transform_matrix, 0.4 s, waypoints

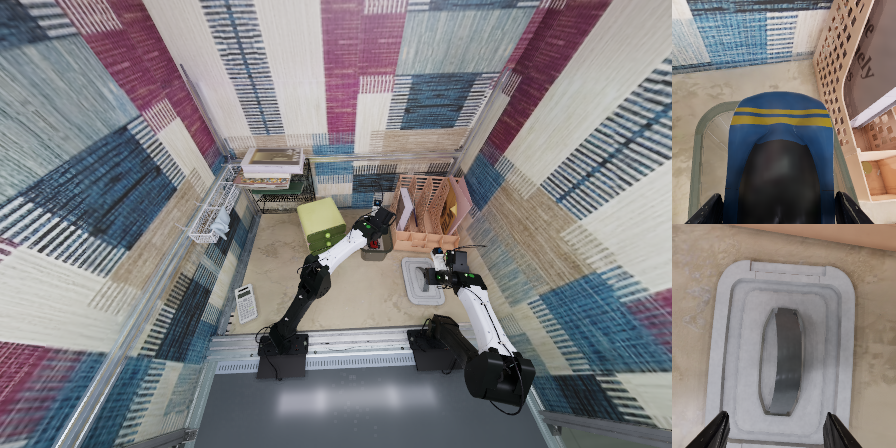R 225 -339 122, 48 -2 -88, -4 -100 0, 53. L 459 -121 213, 75 -24 -62, -24 -97 9, 65. Camera -118 75 925, 63 0 -78, -3 -100 -2
right matrix: 0.875 -0.038 0.483 0.225 -0.034 -0.999 -0.017 -0.339 0.483 -0.001 -0.876 0.122; gripper: 0.053
left matrix: 0.621 -0.238 0.747 0.459 -0.080 -0.967 -0.241 -0.121 0.780 0.090 -0.620 0.213; gripper: 0.065

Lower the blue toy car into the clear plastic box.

right matrix: 0.875 -0.038 0.482 0.225 -0.034 -0.999 -0.017 -0.339 0.483 -0.001 -0.876 0.122; gripper: 0.052
left matrix: 0.673 -0.129 0.728 0.465 -0.045 -0.990 -0.134 -0.129 0.738 0.057 -0.673 0.138; gripper: 0.060
